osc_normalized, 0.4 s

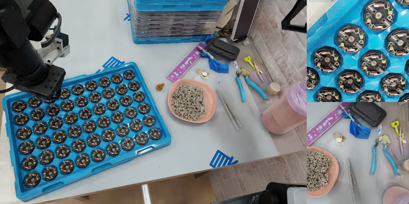R 280 -356 326, 50 0 -87, -1 -100 -1, 95. L 344 131 92, 7 -3 -100, -50 -87 -1, 34. Camera 56 -9 553, 44 -19 -88, -20 -97 11

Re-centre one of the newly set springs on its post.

[0.000, 0.000, 0.000, 0.000, 0.000, 0.000, -1.00, -0.071, 0.075, 0.056, -0.040, -0.089, 0.246, -0.20]
